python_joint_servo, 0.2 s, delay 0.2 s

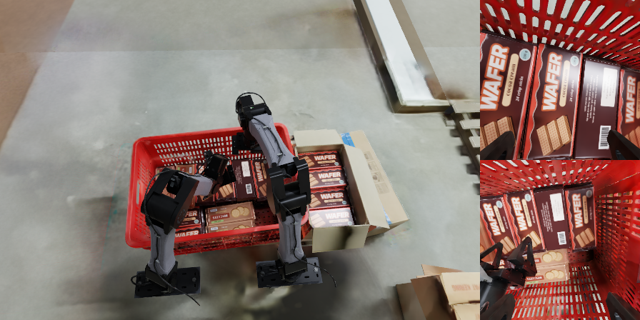R joints 13 117 105 -73 1 17, 402 -108 432, 8 2 -100, -8 -100 -2, 87. L joints -28 119 55 7 -7 -41, 395 16 261, 52 -14 -84, 16 -95 26, 91. Camera -86 -44 1294, 47 -2 -88, -7 -100 -1
right.servo_j([0.225, 2.036, 1.831, -1.271, 0.016, 0.300])
right.gripper.move(0.087)
left.servo_j([-0.488, 2.075, 0.952, 0.119, -0.117, -0.707])
left.gripper.move(0.091)

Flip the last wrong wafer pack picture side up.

right.servo_j([0.227, 2.058, 1.793, -1.215, 0.014, 0.293])
right.gripper.move(0.081)
left.servo_j([-0.195, 1.924, 1.219, -0.523, 0.509, -0.886])
left.gripper.move(0.092)
